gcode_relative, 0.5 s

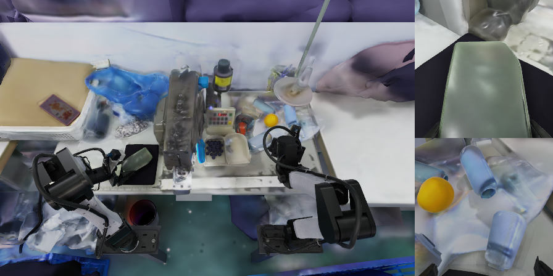R 358 -316 89, 80 -34 -49, -38 -92 2, 78. L 282 330 39, 52 -71 -48, -80 -60 2, 68. Camera -134 4 930, 52 1 -85, 0 -100 -1

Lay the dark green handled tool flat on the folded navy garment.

T1 G91 G1 X-0.5 Y-0.2 Z-0.3 A0.0 B0.1 C0.0 S77.7
T2 G91 G1 X0.0 Y0.0 Z0.0 A0.0 B0.0 C0.0 S55.1
